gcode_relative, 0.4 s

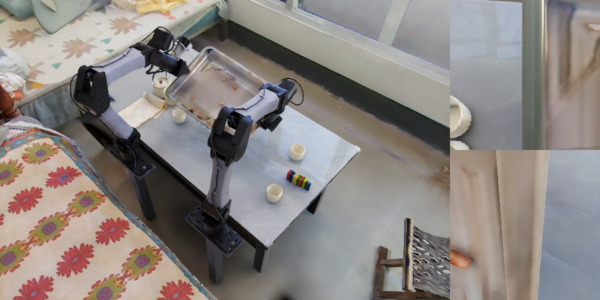R 380 -114 161, 19 44 -88, 16 -90 -41, 10. L 356 257 228, 72 -8 -69, -2 -100 9, 10. Camera -387 -638 1106, 47 43 -77, 68 -74 0

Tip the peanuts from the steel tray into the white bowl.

T1 G91 G1 X29.8 Y29.1 Z5.1 A3.0 B-2.4 C-1.1 S0.0
T2 G91 G1 X31.3 Y25.4 Z22.8 A2.9 B-2.4 C-0.7 S0.0
